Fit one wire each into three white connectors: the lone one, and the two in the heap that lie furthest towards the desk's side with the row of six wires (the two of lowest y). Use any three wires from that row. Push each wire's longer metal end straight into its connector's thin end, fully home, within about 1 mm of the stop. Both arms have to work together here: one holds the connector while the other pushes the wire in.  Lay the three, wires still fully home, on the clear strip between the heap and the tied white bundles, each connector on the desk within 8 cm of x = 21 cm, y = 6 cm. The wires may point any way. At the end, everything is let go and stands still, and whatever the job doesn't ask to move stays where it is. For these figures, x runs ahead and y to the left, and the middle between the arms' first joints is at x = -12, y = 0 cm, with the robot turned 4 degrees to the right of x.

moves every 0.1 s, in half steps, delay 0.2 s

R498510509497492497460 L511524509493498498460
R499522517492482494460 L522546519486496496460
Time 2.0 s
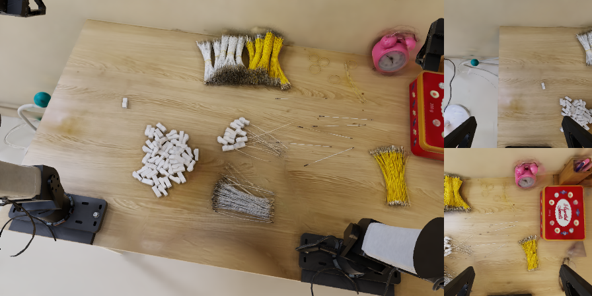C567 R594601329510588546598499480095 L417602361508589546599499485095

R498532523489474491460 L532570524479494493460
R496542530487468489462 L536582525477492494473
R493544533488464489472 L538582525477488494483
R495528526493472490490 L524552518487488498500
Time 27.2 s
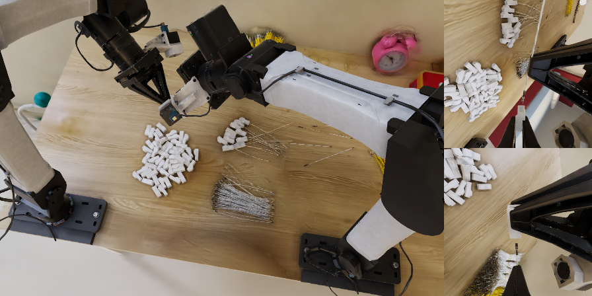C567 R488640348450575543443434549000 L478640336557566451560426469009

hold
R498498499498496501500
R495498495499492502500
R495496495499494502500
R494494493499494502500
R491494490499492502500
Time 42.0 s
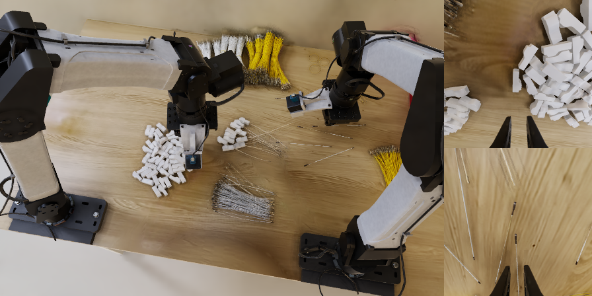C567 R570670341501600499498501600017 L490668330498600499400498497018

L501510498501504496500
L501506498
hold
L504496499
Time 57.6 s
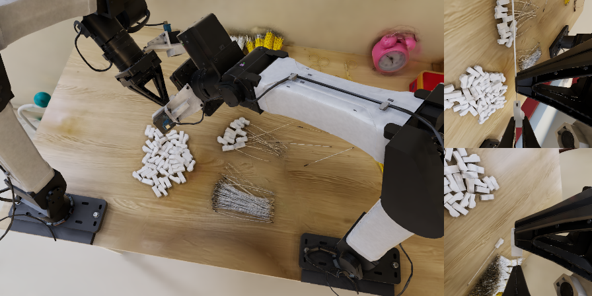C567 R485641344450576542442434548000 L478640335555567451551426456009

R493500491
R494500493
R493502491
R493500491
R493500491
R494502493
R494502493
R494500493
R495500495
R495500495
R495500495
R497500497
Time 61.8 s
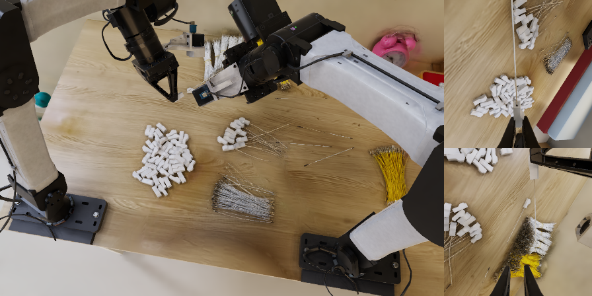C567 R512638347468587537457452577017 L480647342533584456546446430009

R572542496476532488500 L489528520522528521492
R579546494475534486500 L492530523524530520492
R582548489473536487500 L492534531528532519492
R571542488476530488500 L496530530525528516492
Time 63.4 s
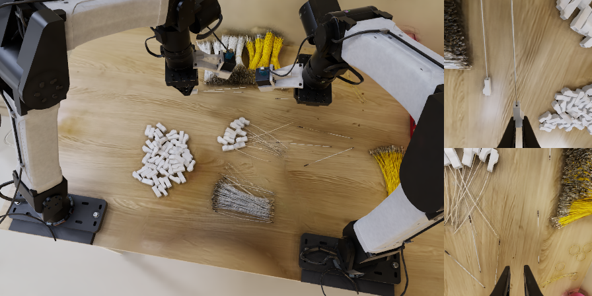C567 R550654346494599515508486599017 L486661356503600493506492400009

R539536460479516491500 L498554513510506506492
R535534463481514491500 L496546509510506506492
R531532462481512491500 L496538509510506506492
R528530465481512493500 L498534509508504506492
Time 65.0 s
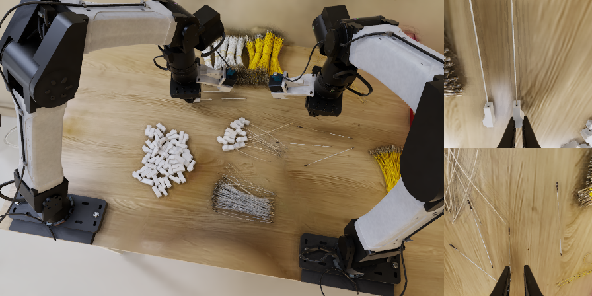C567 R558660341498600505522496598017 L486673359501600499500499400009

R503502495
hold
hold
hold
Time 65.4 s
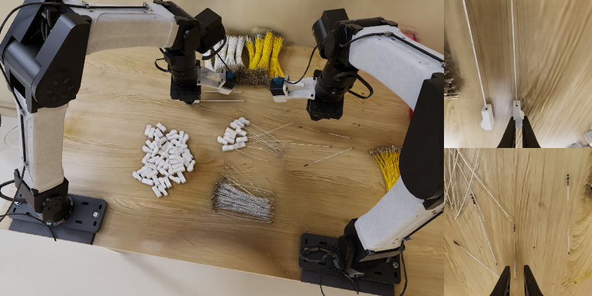C567 R559661340500600502522499597017 L486674359500600500499500400009

hold
R507524496498504499500 L499500498498500501514
R514550492496508499500 L499500498498500501513
R515560494498508499500 L499474498498500501510
R507556504 L499448498
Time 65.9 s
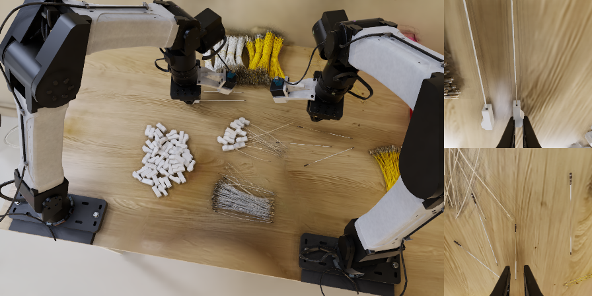C567 R560663339500600500523500597017 L486674359500600500499500400015

R499528517508502500500 L502420499
R496510522511500501500 L505400503
R497500520509500502500 L511404474501482498500
R498498513506500500500 L515412444501468498500
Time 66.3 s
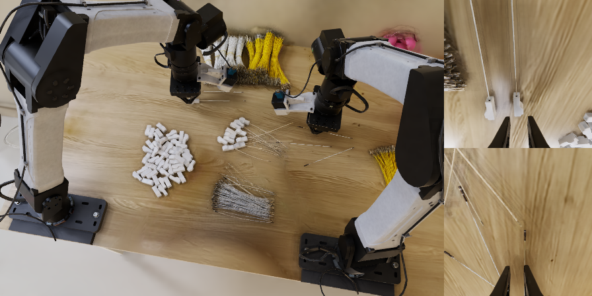C567 R562671336501600496526503596017 L486670359498600499499499400021

R496498509 L511432445501470498500
R496498509 L512450438501460498500
R498498509 L509468435499450498500
R500498506 L507478423498440501500
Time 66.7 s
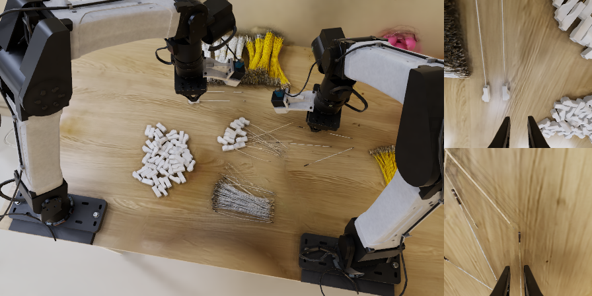C567 R562671337501600498526502596017 L490661353499600500507500400021

R499498504 L512476420499438498500
L512476420503436495500
L509476423503432495500
L508478427504430493500
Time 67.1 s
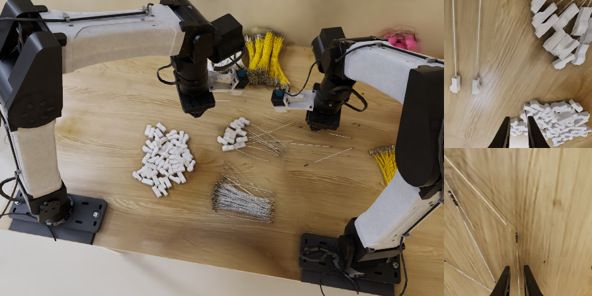C567 R562671338501600499526501596017 L491661341496600499530500405021

L511480430506430492500
L508486431506432492500
L506488432506432490500
L502494435506430490500
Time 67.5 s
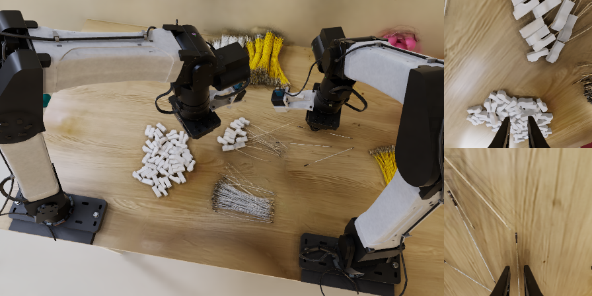C567 R562671338501600499526501596017 L491661327495600499555502417021

L502498441504434491500
L506494461504446491500
L507504479504460491500
L508510491504470491500
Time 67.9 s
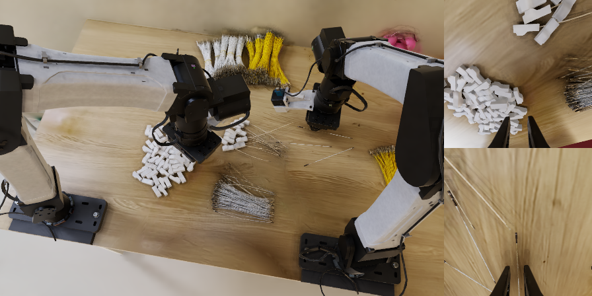C567 R562671338501600499526501596017 L490663315495600498576503435021

L507514494504478491500
L509512495504484491500
L512508497504488491500
L510506499504490491500
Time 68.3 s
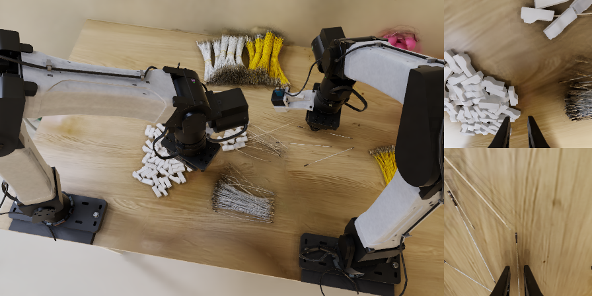C567 R562671338501600499526501596017 L489667313495600498583503445021

L508506498502492493500
L508506498502492493500
L508506498502492493500
L506506498503494495500
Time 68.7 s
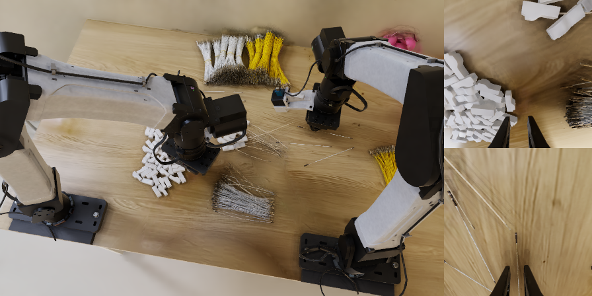C567 R562671338501600499526501596017 L490669312497600499585502448021

L506500498501494496500
L506496500501496496500
L504496501
L502496501
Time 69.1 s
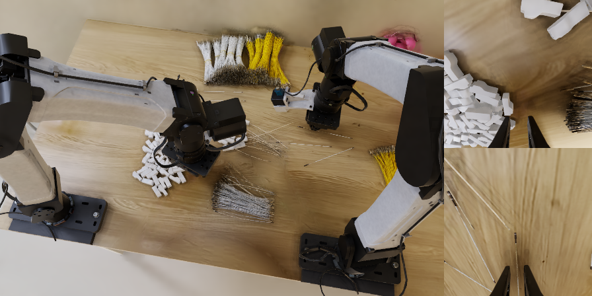C567 R562671338501600499526500596017 L490671312498600499586501449021

L502496501
L502494501
L502494501
L502494501
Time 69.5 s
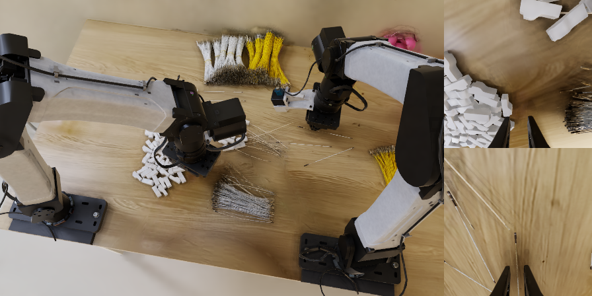C567 R562671338501600499526500596017 L490671312498600499586501450021

L502494501
L502494501
L502494501
L502494501
L502496501
L500498500
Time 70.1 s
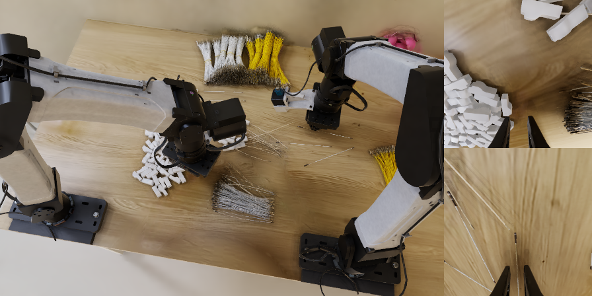C567 R562671338501600499526500596017 L490671312499600499587501450021

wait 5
L501502502
L499504504
L499512504
L499520502
L498528501
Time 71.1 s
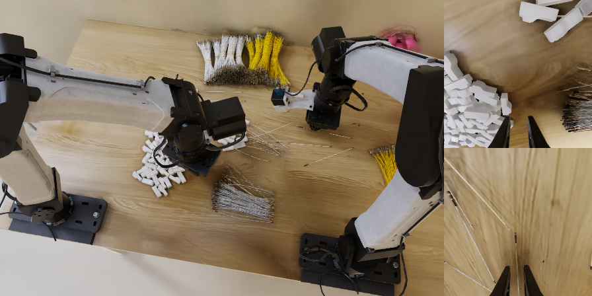C567 R562671338501600499526500596017 L491670312500600500587500450021

L498530501
L501526502
L501522502
L505520496
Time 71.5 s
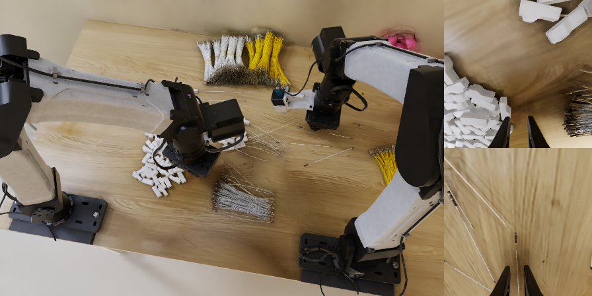C567 R562671338501600499526500596017 L491672312501600500587499450021

L508518491500502506500
L513516488500500506500
L519512486
L523512485
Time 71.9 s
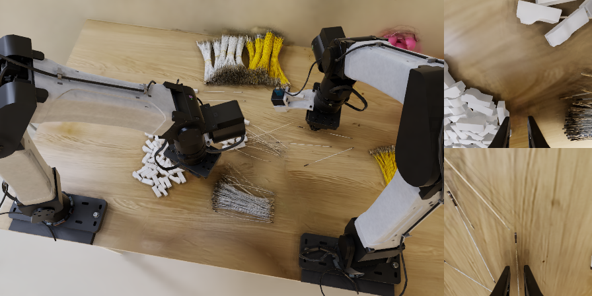C567 R562671338501600499526500596017 L491673312501600500587499450021

L523510485
L516508491
L510508497
L502490499
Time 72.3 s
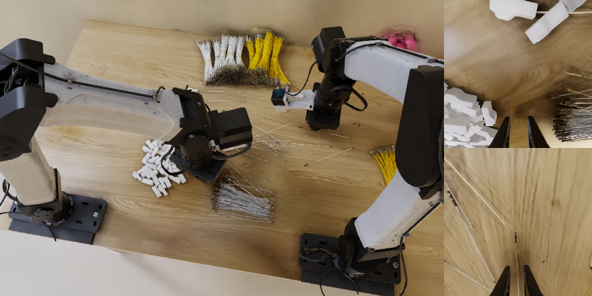C567 R562671338501600499526500596017 L495674309501600500587499450021

L500472500
L488468508
L474472512
L465476514
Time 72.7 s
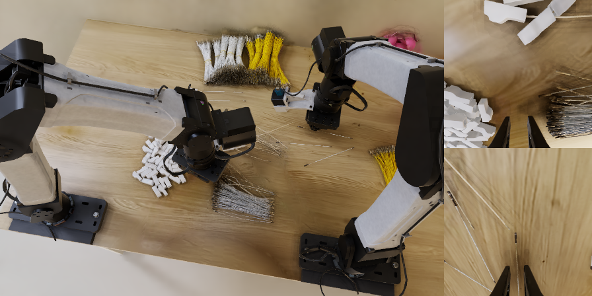C567 R562671338501600499526500596017 L496672309501600500587499451021

L465482514
L466492512498502507500
L473506506498504509500
L480514504498504507500
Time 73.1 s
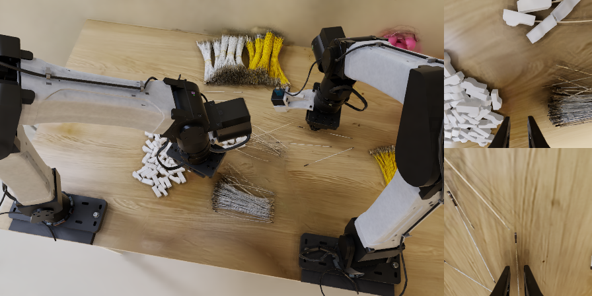C567 R562671338501600499526500596017 L494667310502600500587498451021

L486520502500504506500
L490522503
L495524504
L497520503
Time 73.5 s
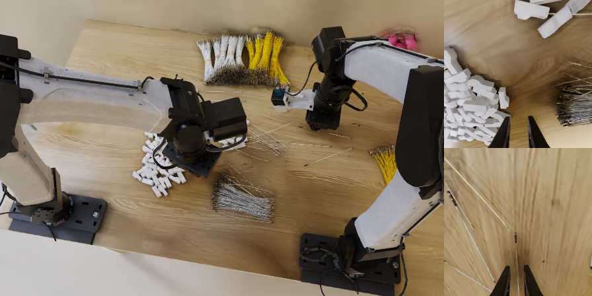C567 R562671338501600499526500596017 L491668310500600500587500451021

L497518503
L497514505
L495514504
L495514504
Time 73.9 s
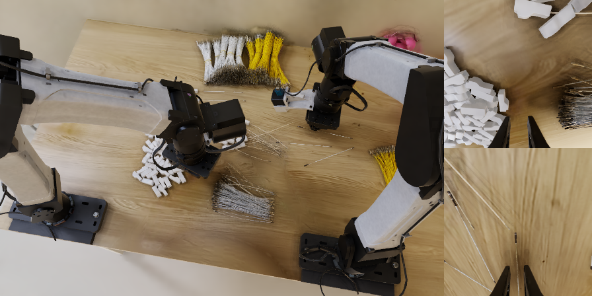C567 R562671338501600499526500596017 L491669310501600500587499451021

L495514504
L495514504
L495510504
L497504503
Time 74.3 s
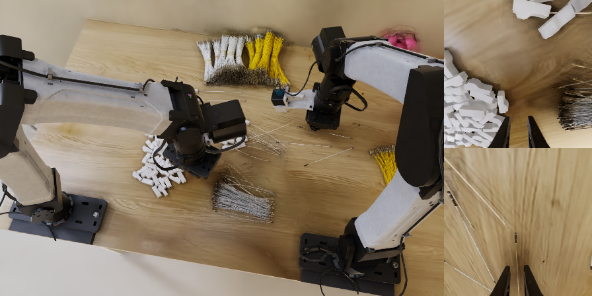C567 R562671338501600499526500596017 L491670310501600500587500450021

L497500503
hold
hold
hold
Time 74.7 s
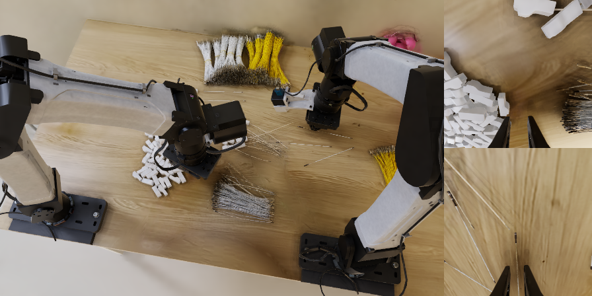C567 R562671338501600499526500596017 L491671311499600500586500450021

hold
L497486505
L496470507
L497470505500544500518
L501472504499590498518
L506474500499628496509
L509474502499646496500
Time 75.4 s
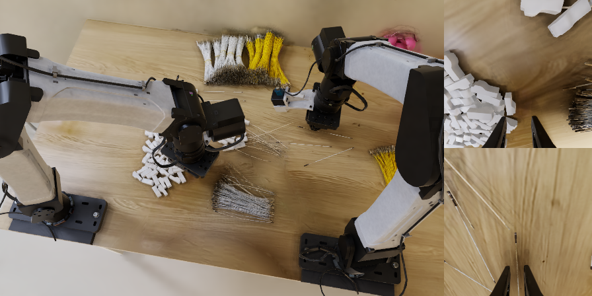C567 R562671338501600499526500596017 L489671312497600500582502442033

L511474501498654494500
L513476501498660494500
L511478501498662494500
L513478501498664494500
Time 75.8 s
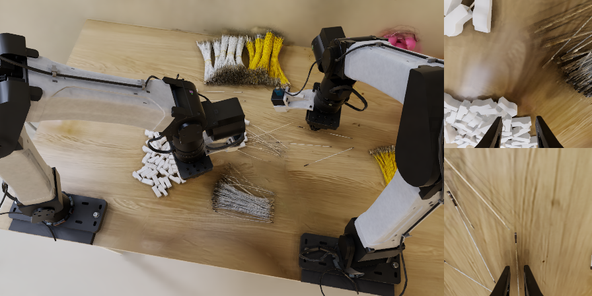C567 R562671338501600499526500596017 L489670312497600500528501404038

L510482506498618494500
L509486508498574492500
L507490510498538492500
L505494511498520492500
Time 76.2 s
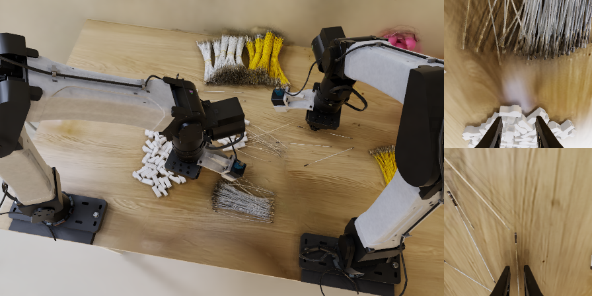C567 R562671338501600499526500596017 L489670312497600500461499408038

L507498509498510492500
L504502507498506494500
L505500503498504494500
L508498500498502494500
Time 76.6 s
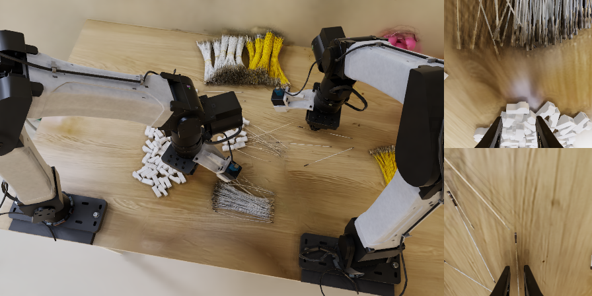C567 R562671338501600499526500596017 L488671315497600501451499413038

L510496497498502494500
L509494495
L507494496
L507494496
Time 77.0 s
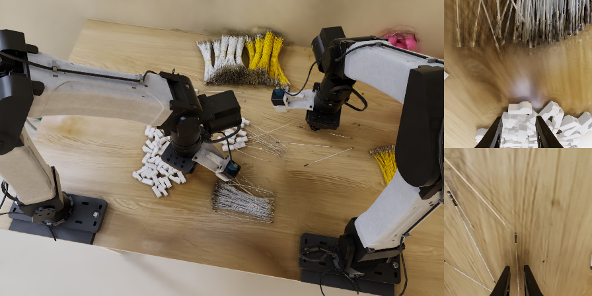C567 R562671338501600499526500596017 L488671315497600501450500413038

L507494496
L505494495
L505494495
L505494495
L503494497
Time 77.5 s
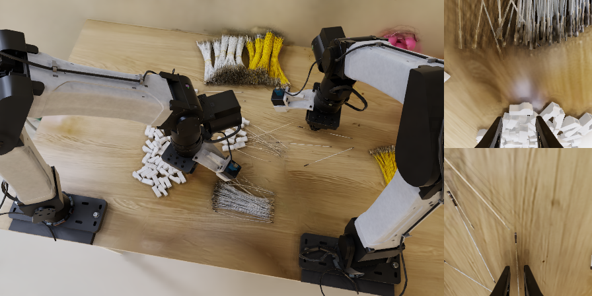C567 R562671338501600499526500596017 L489671315498600501450500413038

L501496498
hold
hold
hold
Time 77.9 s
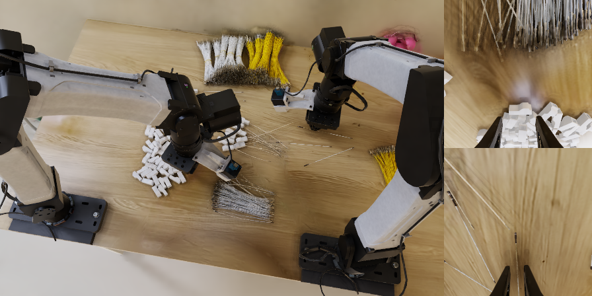C567 R562671338501600499526500596017 L489671315500600500450500413038

hold
R500508500 L499504498
R500516500 L501506496500504500500
R500522500 L501512496
R499526498 L501516498
R500530494 L502520499
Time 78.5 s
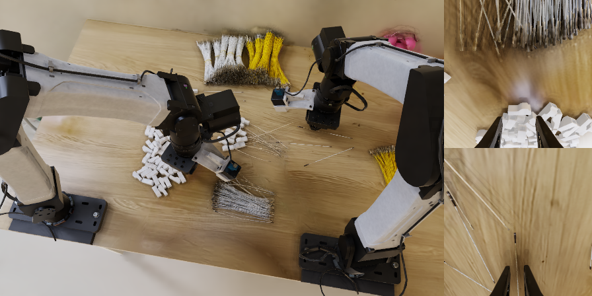C567 R561671339501600500526500596017 L489671315500600500450500414038

R501534489 L502522499
R501534489 L502524499
R501532489 L501524498
R501526489 L501520498
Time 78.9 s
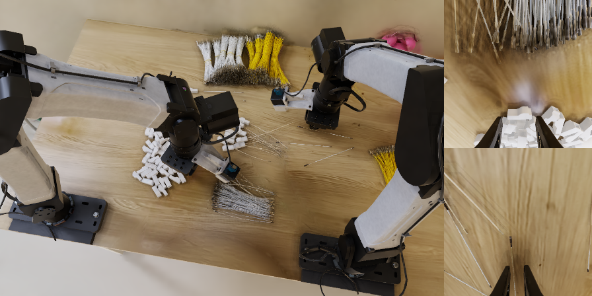C567 R561673340500600502526498596017 L489673315501600501449501414038

R501524489 L499518498
R501522489 L498516499
R501522487 L497516497498500507500
R502522487 L497514497
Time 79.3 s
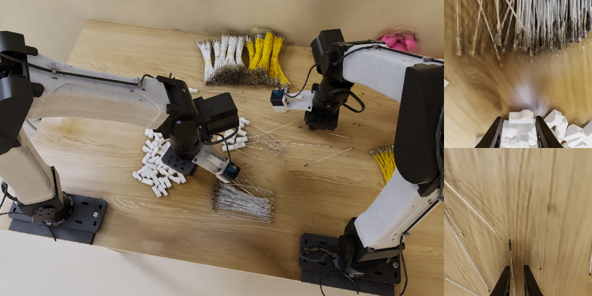C567 R561674340500600502526498596017 L489673315502600501449502414038

R503518489 L498506499
R500510494
R499504498
R499504498
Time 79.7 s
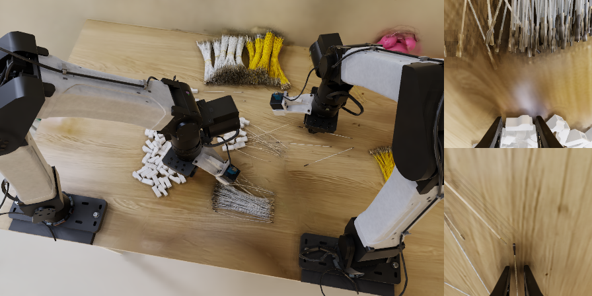C567 R561676339501600500526500596017 L489675315499600500449500414038

R501504498
R501504498
R501504498
R499504498
R499504498
R499504498
R501504498
R501504498
R499504498 L502500499499500498484
R499504498 L502500499499500498484
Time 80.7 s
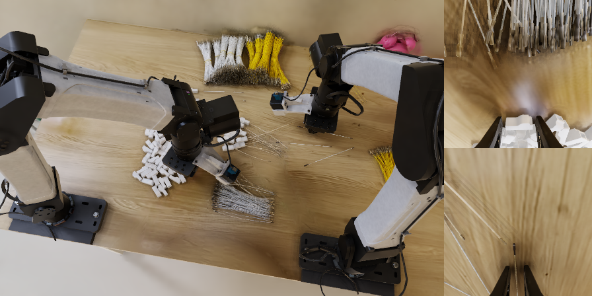C567 R561676339501600500526500596017 L489675315499600500449499414038

R499504498 L502500499499500498492
R501504498
R501504498
R499504498
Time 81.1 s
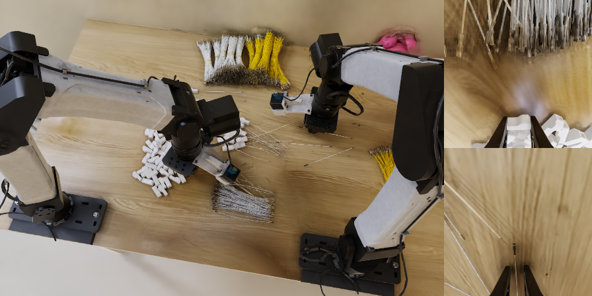C567 R561676339501600500526500596017 L489675315499600500449499414025

R499504498 L504484499
R501504498 L506470498
R501504496 L523472493502504499500
R501504496 L537476490502508499500
R501504496 L539488485502510499500
R501504496 L525500487499508504500
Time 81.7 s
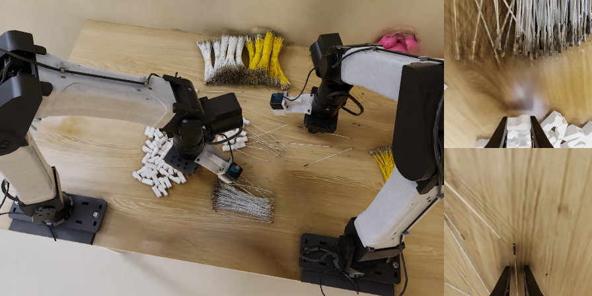C567 R561676339501600500526500596017 L491673315500600500448500415025

R501504496 L504514493500504506500
R501504496 L497518497
R501504496 L495520497
R501504496 L495522497
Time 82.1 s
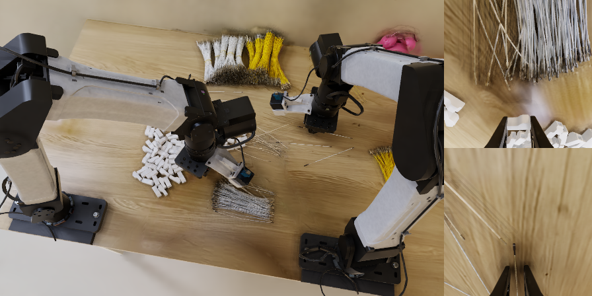C567 R561676339501600500526500596017 L496672313501600500445500417025

R501504496 L495518497
R501504496 L495516497
R501504496 L495512497
R501504496 L495512497
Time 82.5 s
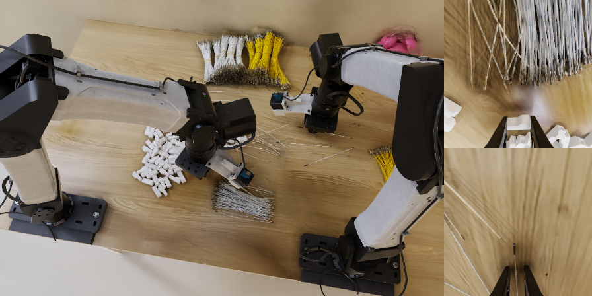C567 R561676339501600500526500596017 L496674313501600500445500417025

R501504496 L493510498501502502521
R501504496 L493510498501502502521
R499504496 L493510498501500502512
R499504496 L498506499
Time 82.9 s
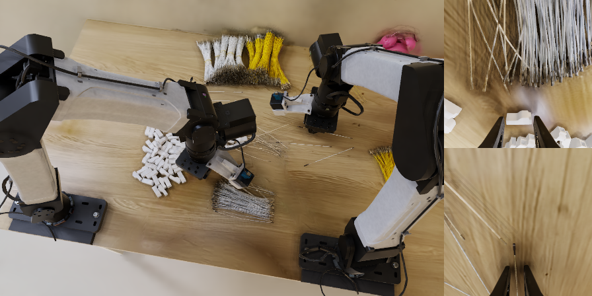C567 R561676339501600500526500596017 L496674313501600500445500417039

R501504496
R501504496
R501504496 L499500502501456502500
R501504496 L499500502501410502500
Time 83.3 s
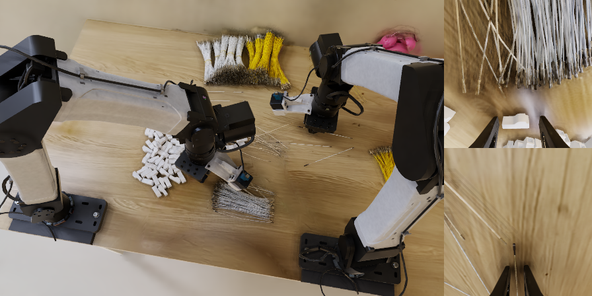C567 R561676339501600500526500596017 L496675312500600500444500417045

R501504496 L499500502501372502500
R501504496 L499498502501352502500
R501504496 L499498502500344500500
R501504496 L499498502500338500500
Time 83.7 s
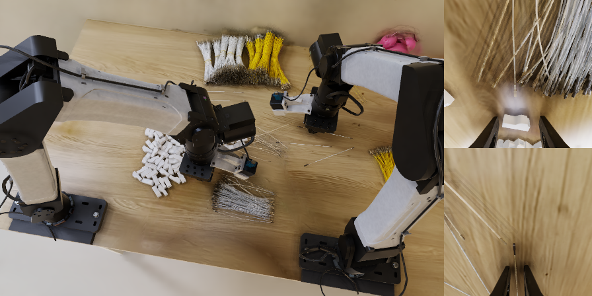C567 R561676339501600500526500596017 L496675313500600500480500402045

R501504496 L498498501500336500500
R501504496 L499496502500334500500
R501504496 L498498494500380500500
R501504496 L497498488501424502500
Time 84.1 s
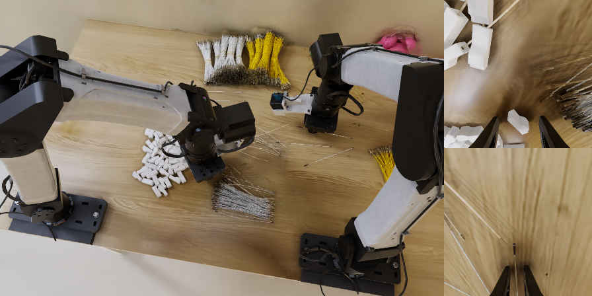C567 R561676339501600500526500596017 L495675313500600500552500415045

R501504496 L496500485501460502500
R501504496 L492500488499478502500
R501504496 L492500494499488502500
R501504496 L490500494499492502500
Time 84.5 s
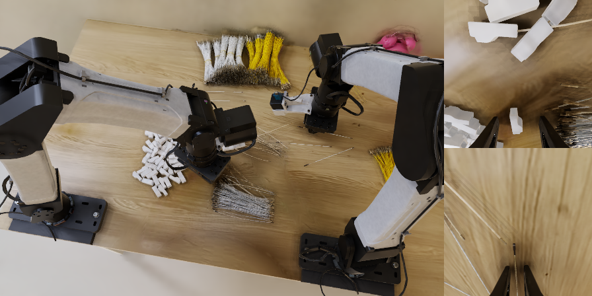C567 R561676339501600500526500596017 L496676312500600501580501441045

R499504496 L490500494499494502500
R499504496 L490500494
R501504496 L490500494
R501504496 L490500494
